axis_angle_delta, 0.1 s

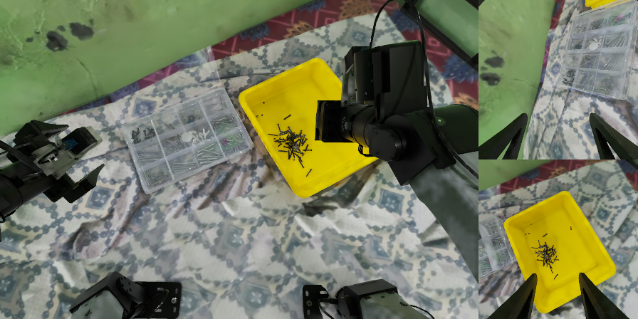R 344 -176 186, 57 1 -82, 2 -100 0, 60. L 274 305 180, 72 -19 -67, -63 -57 -52, 91. Camera 93 1 622, 35 1 -94, 2 -100 -1

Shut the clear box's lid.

done
